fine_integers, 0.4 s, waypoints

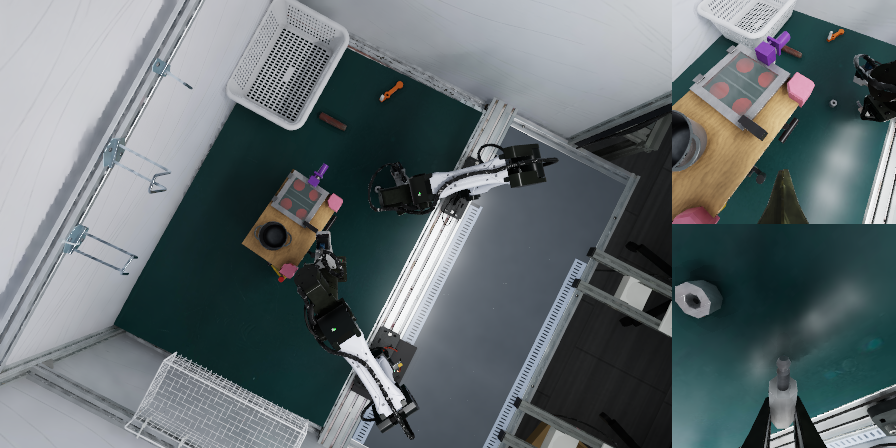R 149 -167 45, -3 8 -100, -67 -74 -4, 17. L 299 65 270, 34 -62 -71, -88 -48 0, 0. Camera 286 43 1378, 2 -4 -100, -89 -46 0
14891,-16682,4461,-28734,10998,924,1707,29873,6525,26969,22324,-13231,9190,0

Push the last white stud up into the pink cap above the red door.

14071,-17394,5054,-29023,11133,1153,0,29872,6526,26967,22334,-13227,9165,0
